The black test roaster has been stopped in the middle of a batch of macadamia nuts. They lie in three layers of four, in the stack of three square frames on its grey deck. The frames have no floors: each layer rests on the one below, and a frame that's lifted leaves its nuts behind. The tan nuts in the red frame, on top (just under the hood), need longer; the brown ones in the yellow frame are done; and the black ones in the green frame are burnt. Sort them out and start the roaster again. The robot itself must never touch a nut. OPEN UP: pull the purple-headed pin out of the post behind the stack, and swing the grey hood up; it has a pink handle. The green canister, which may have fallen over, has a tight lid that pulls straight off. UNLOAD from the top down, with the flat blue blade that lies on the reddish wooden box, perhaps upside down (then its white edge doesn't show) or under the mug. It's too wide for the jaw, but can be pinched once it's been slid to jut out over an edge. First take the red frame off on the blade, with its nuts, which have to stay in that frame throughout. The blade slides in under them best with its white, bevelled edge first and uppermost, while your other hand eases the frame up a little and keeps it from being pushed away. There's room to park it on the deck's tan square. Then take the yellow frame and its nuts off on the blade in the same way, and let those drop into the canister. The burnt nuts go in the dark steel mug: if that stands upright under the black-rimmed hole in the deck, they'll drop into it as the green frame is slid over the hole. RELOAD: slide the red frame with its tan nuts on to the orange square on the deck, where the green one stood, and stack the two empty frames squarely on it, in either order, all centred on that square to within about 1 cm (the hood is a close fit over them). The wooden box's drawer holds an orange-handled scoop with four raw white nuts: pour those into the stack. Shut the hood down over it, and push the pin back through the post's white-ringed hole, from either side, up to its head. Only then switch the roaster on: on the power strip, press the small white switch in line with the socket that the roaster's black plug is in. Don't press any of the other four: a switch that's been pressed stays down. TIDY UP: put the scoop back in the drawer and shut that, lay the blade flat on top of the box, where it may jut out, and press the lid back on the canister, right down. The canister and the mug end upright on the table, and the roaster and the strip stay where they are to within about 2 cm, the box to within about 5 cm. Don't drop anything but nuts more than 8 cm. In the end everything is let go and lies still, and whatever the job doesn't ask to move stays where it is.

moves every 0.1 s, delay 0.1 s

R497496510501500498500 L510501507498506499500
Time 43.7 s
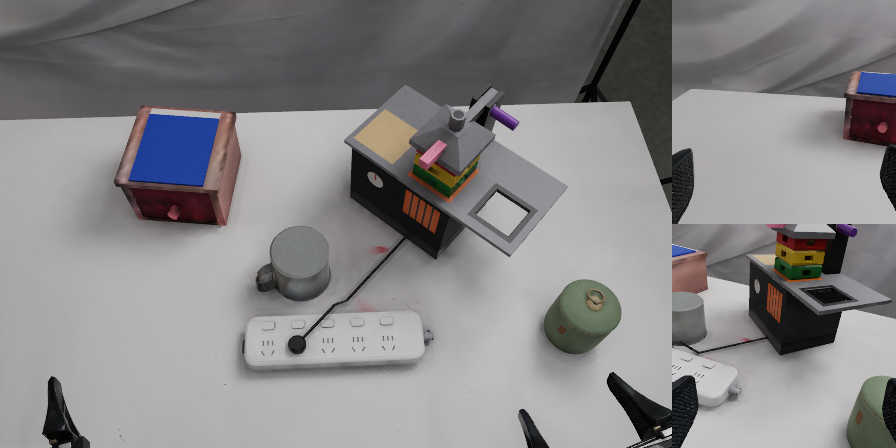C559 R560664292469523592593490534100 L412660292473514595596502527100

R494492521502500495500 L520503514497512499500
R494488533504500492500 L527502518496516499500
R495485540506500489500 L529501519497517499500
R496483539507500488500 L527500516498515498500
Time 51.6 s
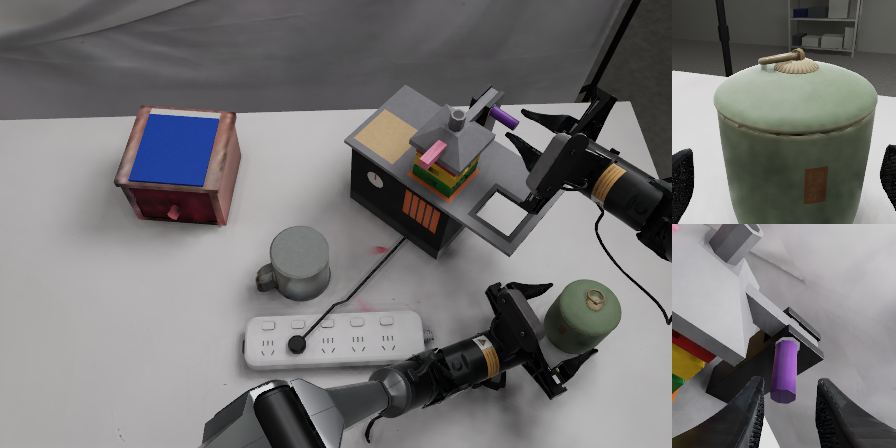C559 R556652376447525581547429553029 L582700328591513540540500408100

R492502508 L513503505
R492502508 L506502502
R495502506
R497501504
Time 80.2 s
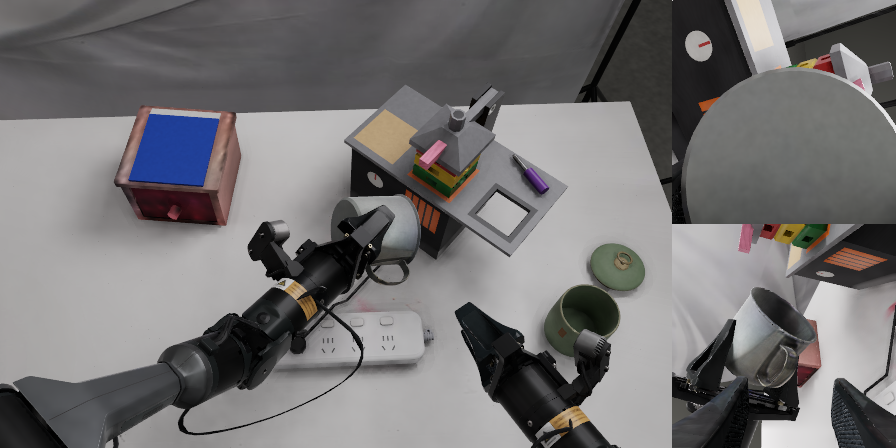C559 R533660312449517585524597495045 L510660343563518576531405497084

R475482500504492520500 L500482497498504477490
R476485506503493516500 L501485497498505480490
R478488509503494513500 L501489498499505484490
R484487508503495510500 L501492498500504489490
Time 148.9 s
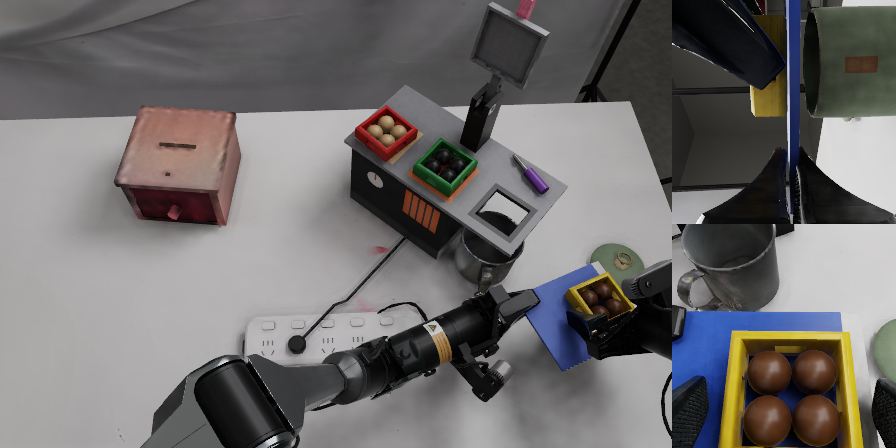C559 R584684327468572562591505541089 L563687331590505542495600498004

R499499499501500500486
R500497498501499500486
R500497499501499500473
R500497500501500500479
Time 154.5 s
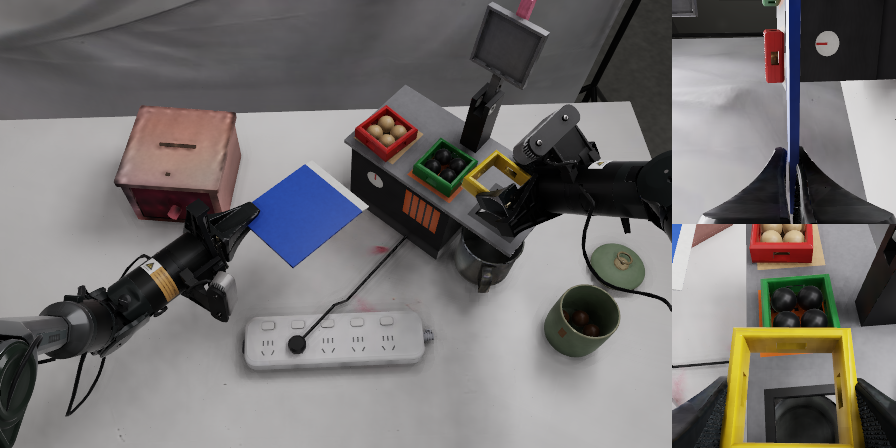C559 R548657357450571550572501570063 L469671356569509572494600493004

R475496523500495499490 L462503521499494500497
R477497522500496500490 L461505520498493500497
R479497521500496500490 L461507520497493500497
R485501518500497500490 L461508520497493501497
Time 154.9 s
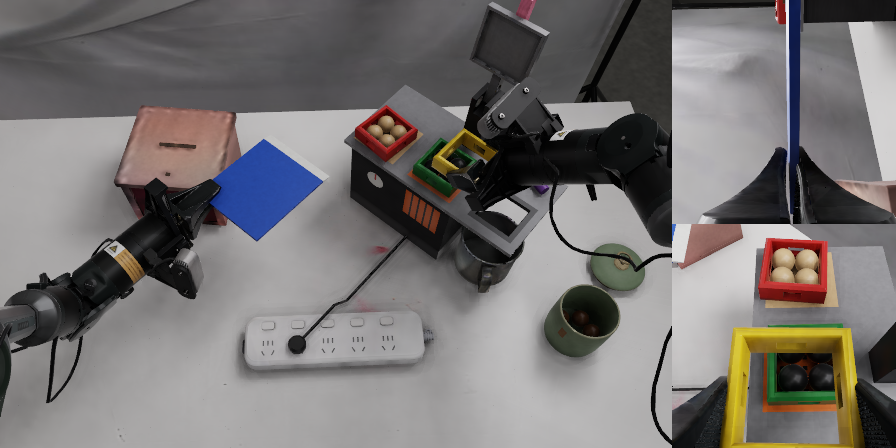C559 R539656365448571547567500574063 L454668363562506578496600495004

R490505516 L460509521497493501497
R493507514500498499490 L460511520496493501497
R498509512 L459513520496493501497
R501509510 L459514521495492502497
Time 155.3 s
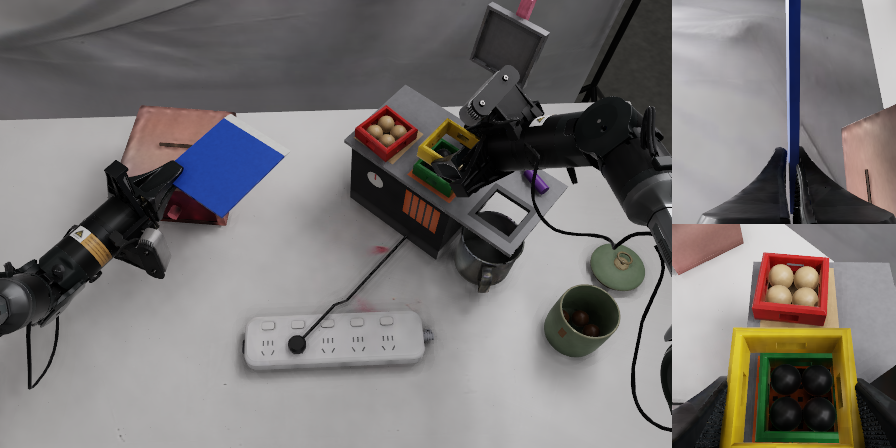C559 R536659370447571546566500576063 L441666370557505582496600497004

R504509508 L459515521495492502497
R504505506 L458516521495492502497
R502501504 L458517521494492502497
R502497504 L458518520494492502497
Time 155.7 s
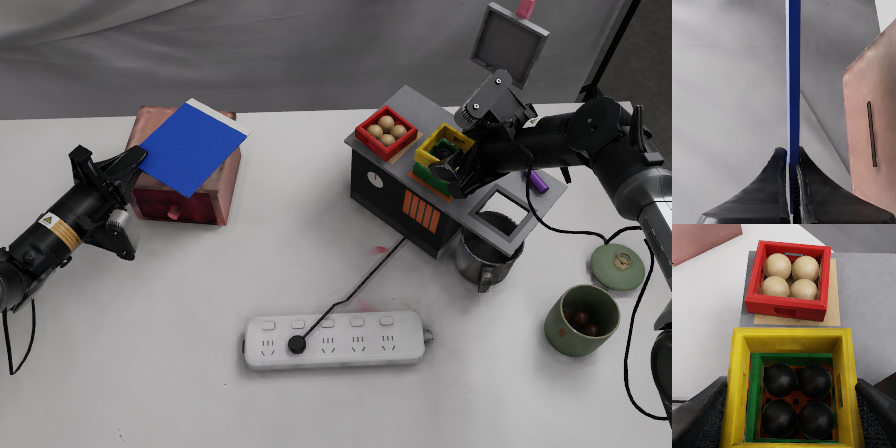C559 R536662371447573544564500577063 L428667376551506586495600496004

R502496504 L460520521494492501497
R502497504 L463522520494492501497
R502497503 L468522518494493501497
R502498503 L476520513494494501497
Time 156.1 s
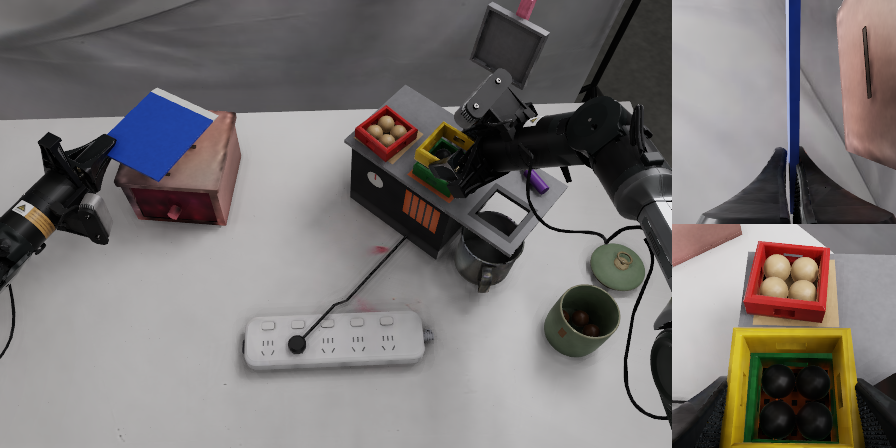C559 R536661371447572545564500577063 L417669382546507589495600494004

R501498502 L484521511495495501497
R501499502 L488523510495496501497
L491524510495496501497
L492521507495496501497
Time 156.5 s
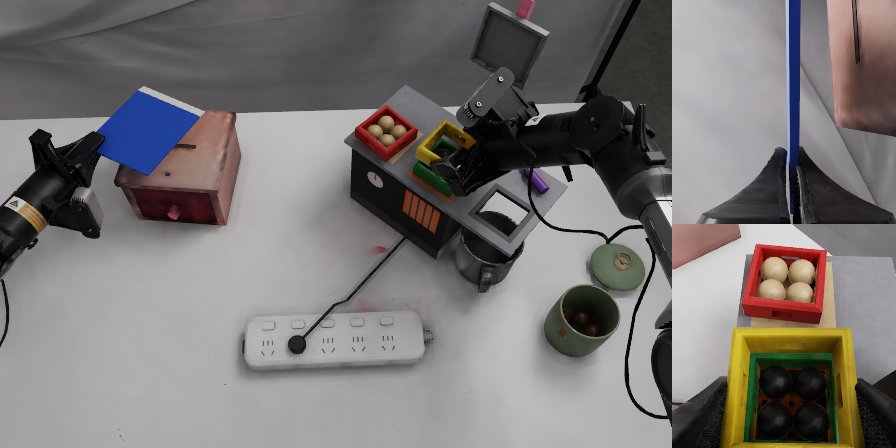C559 R536661372447572545565500576063 L413673385544509590495600493004

L494519506496497501497
L496518506496497501497
L497519507497497500497
L498519506497497500497
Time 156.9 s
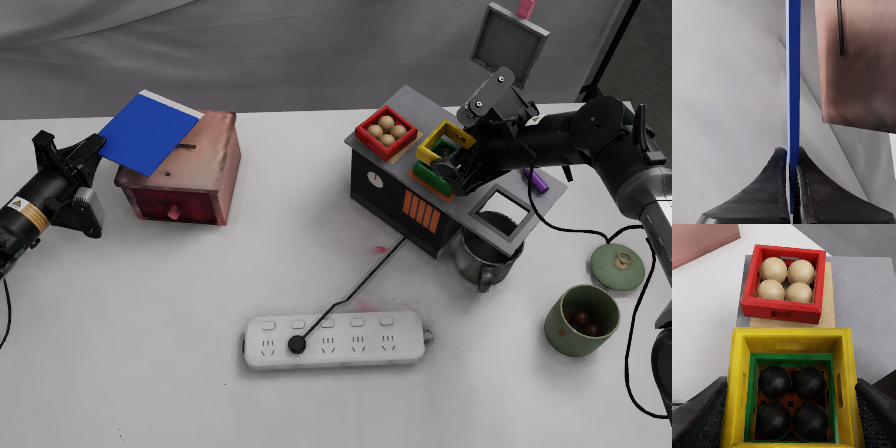C559 R536661372447572545565500576063 L413675386543510590495600492004

L499519507497497500497
L499516505497498501497
L499512504497498501497
L498510502497498500497
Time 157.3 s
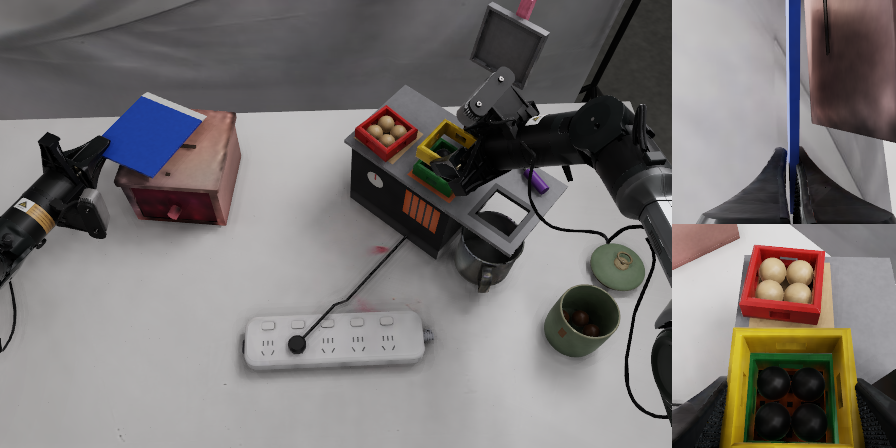C559 R536661372447572545565500576063 L413678388543510590495600492004

L498511502497498500497
L498511502497498500497
L498511501497498500497
L498509501497498500497
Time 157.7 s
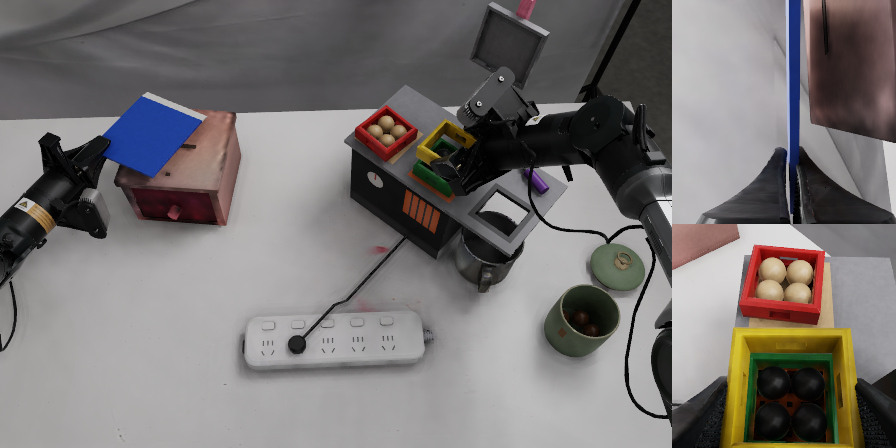C559 R536661372447572545565500576063 L413679388543510590495599491004

L498506501
L499504500
L500503500
hold
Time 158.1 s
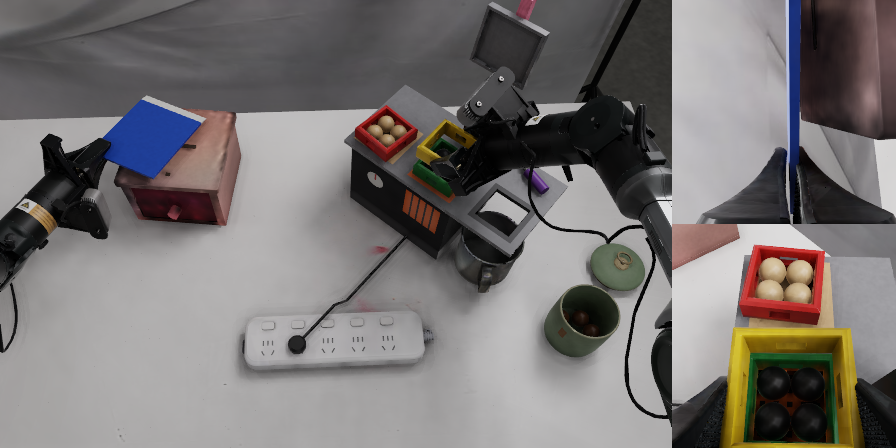C559 R536661372447572545565500576063 L412680388541512590495599489004

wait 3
R499503500 L500504499
R499507500 L500507499
R499511499 L500506499
R499515498 L500503499
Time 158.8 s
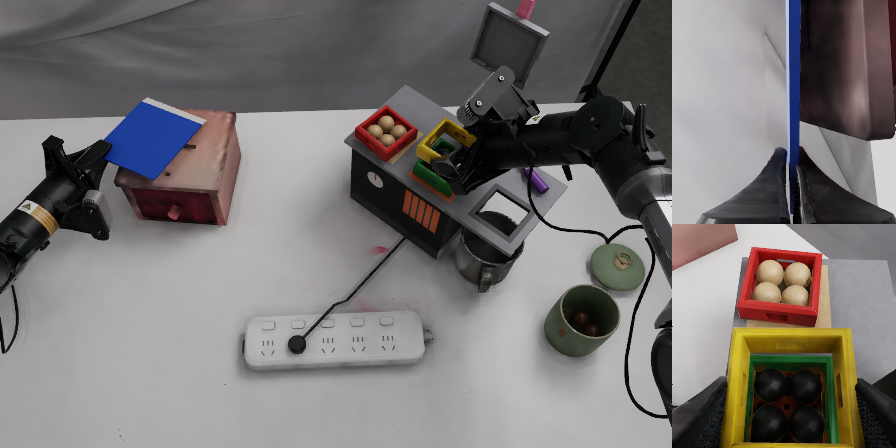C559 R536661373447571547565499576063 L412681388541512590495599489004

R499513497 L501501499501500500514
R499509497 L501501499501500500511
R499506497 L501501499500500500506
R499504497
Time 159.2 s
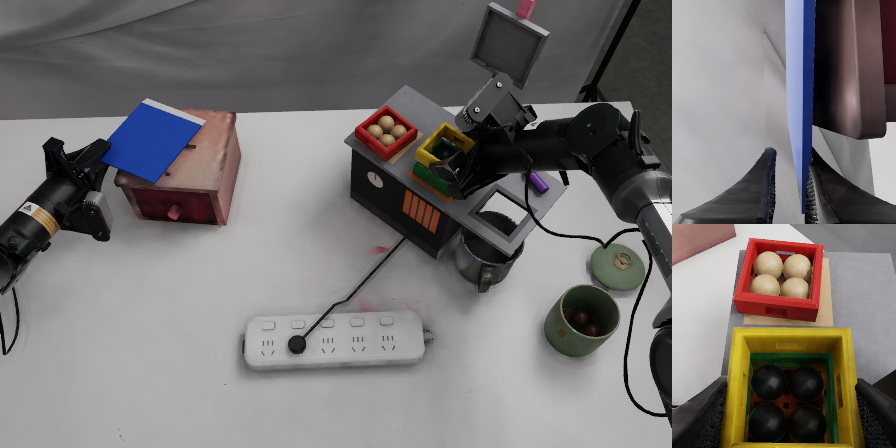C559 R536664373447571546565499576063 L412682388540512591494599489014

R499504498
R499502498
R499501499499500500514 L501502500
R499501499500500500513 L501505500
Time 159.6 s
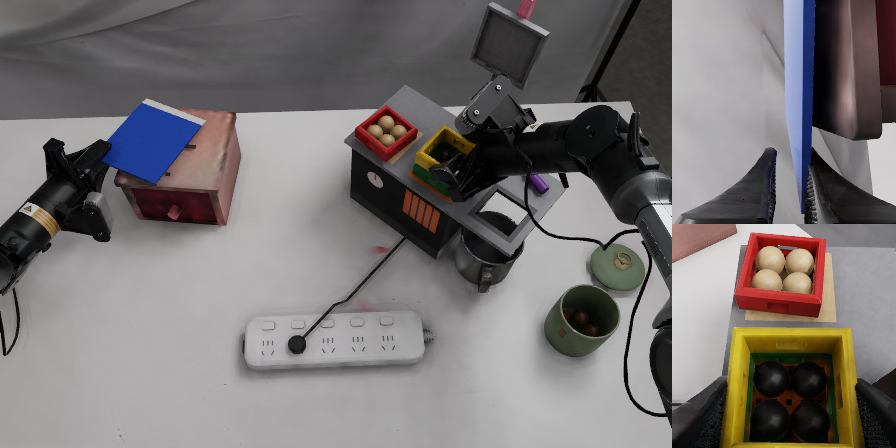C559 R536665372447571546565500576064 L412682388541512591495599489014

R499501500501500502509 L500508500500501500515
R500503500503500503500 L500511500500501500515
R500504499504500504500 L499508501501500500507
R501504500505500504500 L499503501
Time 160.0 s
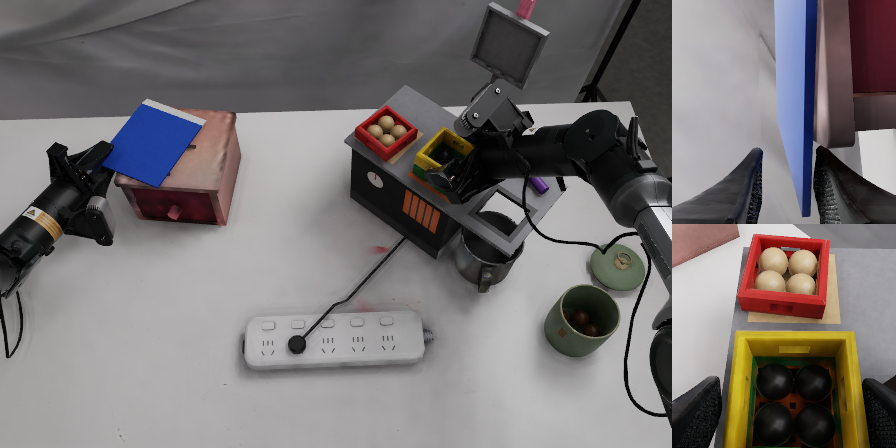C559 R536667372445569546565501576074 L413685388542512590495599489028

R502502501505501504500 L492500491
R502501501505501504500 L486499481
R502501501505500505500 L482499475500496501500
R503501500506500505500 L477496474500493502500
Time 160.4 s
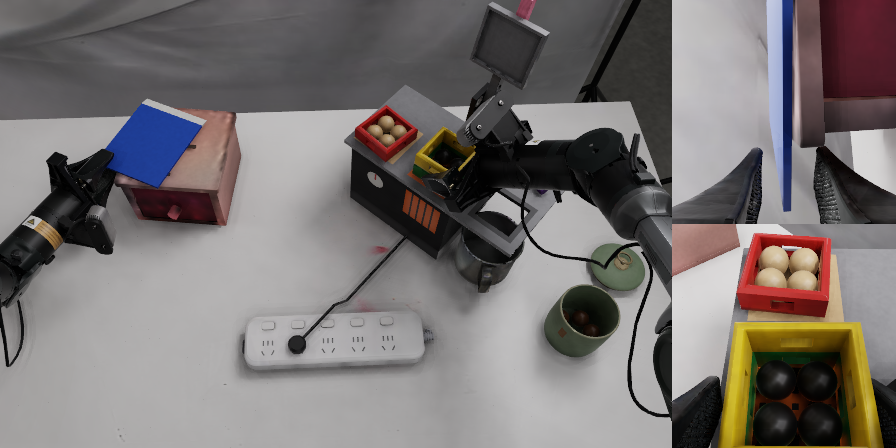C559 R535668372441564550565501576074 L411686383541512591496599488028

R503502500506500505500 L483493485500489502500
R502503500505500504500 L487491496500485501500
R501502500505500504500 L489491502499483501540
R501503500505500504500 L490493503497482501540
